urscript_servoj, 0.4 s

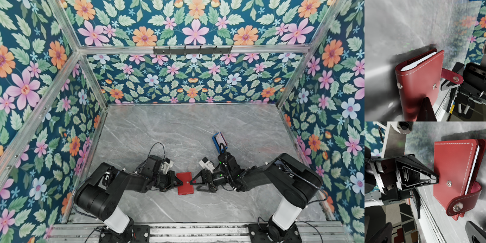R joints 38 101 29 32 -54 57, 183 5 62, -14 92 -38, 3 -38 -93, 91. L joints -25 92 22 16 44 -46, 207 78 26, 8 -81 -58, 6 -58 81, 0. Camera -114 65 907, 62 0 -78, -1 -100 -1
servoj([0.6590, 1.7582, 0.5037, 0.5623, -0.9412, 0.9960]) # right
rq_move(14) # right
servoj([-0.4337, 1.6135, 0.3900, 0.2790, 0.7638, -0.8046]) # left
rq_move(255) # left

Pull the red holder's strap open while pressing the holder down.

servoj([0.6690, 1.7779, 0.5106, 0.5888, -0.9082, 1.0027]) # right
rq_move(10) # right
servoj([-0.4312, 1.6230, 0.3851, 0.2419, 0.7346, -0.8023]) # left
